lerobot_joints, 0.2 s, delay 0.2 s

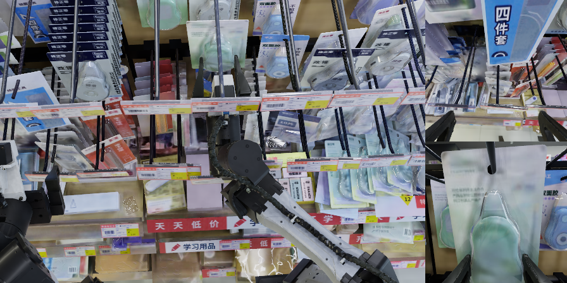R joints 41 73 60 35 39 -15, 356 -59 453, 95 0 30, 0 -100 0, 57. L joints 41 59 103 -86 33 26, 193 276 411, 83 1 -56, 0 -100 -1, 93. Camera -83 -15 1213, 36 -3 -93, -8 -100 0
{"right_j1.pos": 41.4, "right_j2.pos": 72.5, "right_j3.pos": 60.4, "right_j4.pos": 35.2, "right_j5.pos": 39.3, "right_j6.pos": -15.0, "right_grip.pos": 61, "left_j1.pos": 41.1, "left_j2.pos": 58.7, "left_j3.pos": 103.4, "left_j4.pos": -86.4, "left_j5.pos": 32.9, "left_j6.pos": 26.4, "left_grip.pos": 100}

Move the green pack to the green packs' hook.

{"right_j1.pos": 52.4, "right_j2.pos": 63.1, "right_j3.pos": 52.8, "right_j4.pos": 37.9, "right_j5.pos": 52.0, "right_j6.pos": -23.6, "right_grip.pos": 44, "left_j1.pos": 41.1, "left_j2.pos": 58.7, "left_j3.pos": 103.4, "left_j4.pos": -86.4, "left_j5.pos": 32.9, "left_j6.pos": 26.4, "left_grip.pos": 100}
